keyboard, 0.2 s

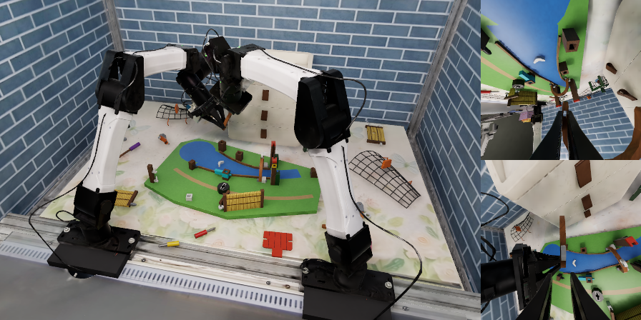R -28 477 864, -4 79 61, 79 40 -47, 26. L -56 553 893, 59 78 -22, 58 -21 79, 9. Camera 704, 0 62 79, 100 0 0

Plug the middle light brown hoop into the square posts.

R> a1 f6 w3 L> x9
